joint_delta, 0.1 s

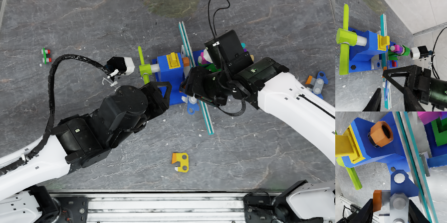R joints 33 89 63 -35 -17 49, 291 -62 128, 22 49 -84, -15 -84 -53, 47. L joints -55 73 46 -6 -16 -71, 262 11 201, 68 -52 -51, 7 -65 76, 33. Camera 3 6 815, 32 -1 -95, -1 -100 1

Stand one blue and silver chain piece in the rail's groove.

R425469504526363434455 L423568564492350470501
